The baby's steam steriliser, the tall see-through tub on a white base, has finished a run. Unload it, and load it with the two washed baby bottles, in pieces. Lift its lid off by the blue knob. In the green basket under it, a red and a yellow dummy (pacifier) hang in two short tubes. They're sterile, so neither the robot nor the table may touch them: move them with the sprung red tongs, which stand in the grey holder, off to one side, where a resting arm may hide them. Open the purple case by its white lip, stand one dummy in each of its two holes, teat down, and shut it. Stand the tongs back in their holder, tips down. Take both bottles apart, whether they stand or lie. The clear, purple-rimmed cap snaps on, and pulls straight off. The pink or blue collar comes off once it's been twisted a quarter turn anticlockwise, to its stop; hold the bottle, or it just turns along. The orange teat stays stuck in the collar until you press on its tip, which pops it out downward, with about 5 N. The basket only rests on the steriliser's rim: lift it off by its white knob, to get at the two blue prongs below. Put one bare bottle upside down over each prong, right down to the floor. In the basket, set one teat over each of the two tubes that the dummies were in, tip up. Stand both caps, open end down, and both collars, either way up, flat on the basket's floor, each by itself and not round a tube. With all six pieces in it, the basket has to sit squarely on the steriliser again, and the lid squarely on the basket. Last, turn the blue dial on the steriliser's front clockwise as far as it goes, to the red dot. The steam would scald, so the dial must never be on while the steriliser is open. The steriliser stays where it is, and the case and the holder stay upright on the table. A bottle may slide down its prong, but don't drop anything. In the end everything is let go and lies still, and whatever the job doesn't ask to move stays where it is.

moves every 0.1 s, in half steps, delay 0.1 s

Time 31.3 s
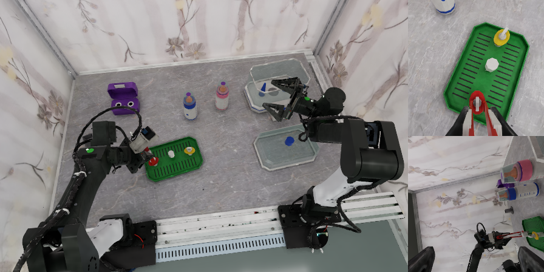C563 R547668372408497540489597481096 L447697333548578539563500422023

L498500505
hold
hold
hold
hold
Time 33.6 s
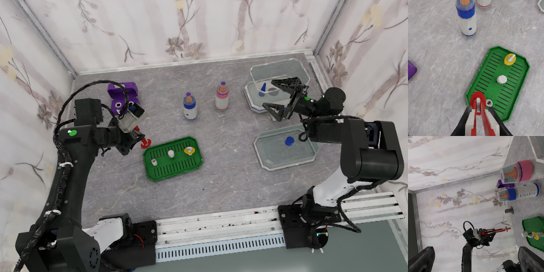C563 R547668372408497540488597481096 L440677345544577547573499432017

L404498623497438504500
L403484633503438505500
L400476636507436508500
L397478636507436508500
L397482631504434507500
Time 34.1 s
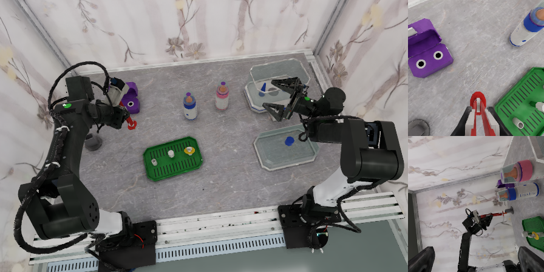C563 R547668372408497540488597481096 L426679366528579554591495459017

L397480631506434506500
L395478632506434506500
L401484627508440507500
L409494620509446509500
L433522581507462508500
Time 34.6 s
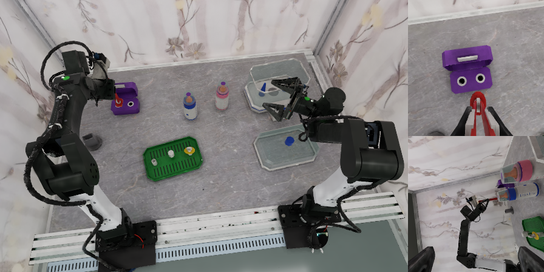C563 R547668372408497540488597481096 L408679393506580560600496496017

L454544549504474507500
L469532522504484507500
L477514515507488508500
L481502511507490508500
L483498510505492509500
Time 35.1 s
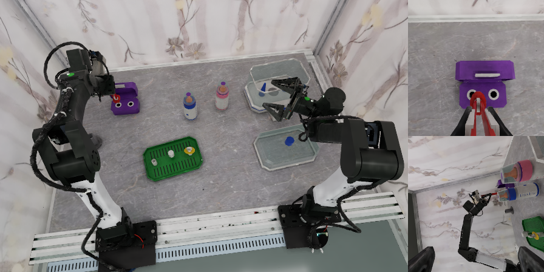C563 R547668372408497540488597481096 L404685398501580560600496504017

L483498507504494507500
L485498506502494508500
L487498505504494507500
L490500503501496506500
L497502502
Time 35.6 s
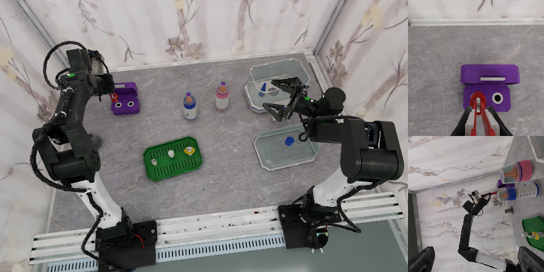C563 R547668372408497540488597481096 L402685399496579562600499507017

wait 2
L503498501
L505498502
L505498502
L505498502
hold
L502506503502502499500
L501512506504502500500
L502514508
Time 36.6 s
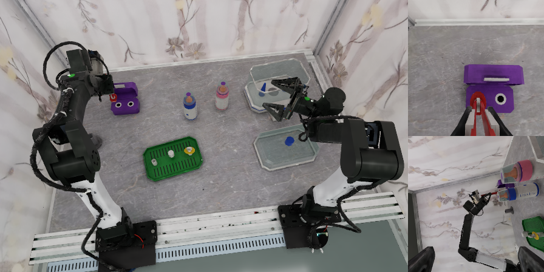C563 R547668372408497540488597481096 L401685400495578563600500508017

L505522504
L505522502
L506524499
L505526497
L503520498499504498500
